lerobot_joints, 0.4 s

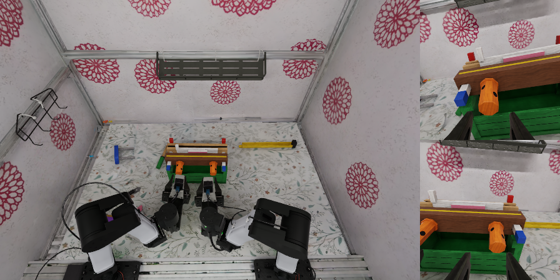R joints 67 101 30 69 68 0, 275 -48 166, 100 -1 0, -1 -100 4, 42. L joints -59 107 24 81 -57 10, 301 73 143, 100 -5 0, -5 -98 -21, 44. Camera -117 -51 881, 64 0 -77, -1 -100 -1
{"right_j1.pos": 67.0, "right_j2.pos": 101.4, "right_j3.pos": 29.6, "right_j4.pos": 69.2, "right_j5.pos": 67.7, "right_j6.pos": -0.3, "right_grip.pos": 45, "left_j1.pos": -59.0, "left_j2.pos": 106.6, "left_j3.pos": 23.6, "left_j4.pos": 81.3, "left_j5.pos": -56.9, "left_j6.pos": 10.1, "left_grip.pos": 48}

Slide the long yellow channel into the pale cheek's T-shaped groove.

{"right_j1.pos": 66.8, "right_j2.pos": 83.6, "right_j3.pos": 35.9, "right_j4.pos": 30.1, "right_j5.pos": 65.2, "right_j6.pos": -6.5, "right_grip.pos": 46, "left_j1.pos": -59.1, "left_j2.pos": 104.9, "left_j3.pos": 22.5, "left_j4.pos": 79.6, "left_j5.pos": -57.1, "left_j6.pos": 9.3, "left_grip.pos": 50}
